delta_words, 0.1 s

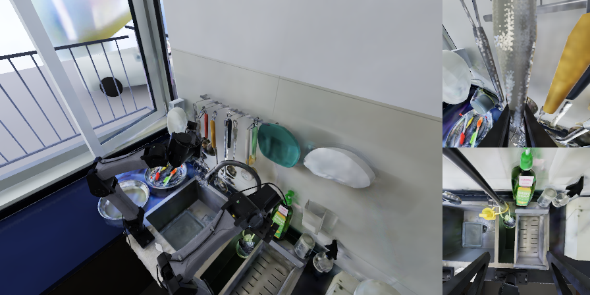R 128 670 382, 28 89 36, 76 2 -65, 92. L -100 529 704, 38 17 91, 92 6 -40, 20. Camera 984, 0 63 77, 100 1 0

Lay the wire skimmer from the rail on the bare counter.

L left 5 up 3 tipaway 1 close 20
